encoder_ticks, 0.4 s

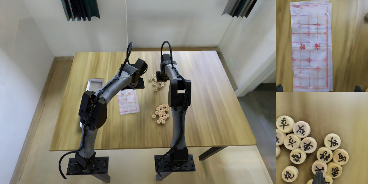R joints 1 140 118 -50 0 1, 549 -221 38, 32 0 -95, -1 -100 0, 0. L joints -35 119 109 -63 -15 -39, 410 -6 156, 39 4 -92, 10 -99 0, 92. Camera -157 -13 932, 56 -3 -83, -3 -100 2
2062,3638,3394,1483,2053,2063,0,1647,3404,3293,1331,1876,1607,92

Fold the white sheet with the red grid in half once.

2062,3637,3360,1515,2052,2064,0,1647,3404,3293,1331,1876,1607,93
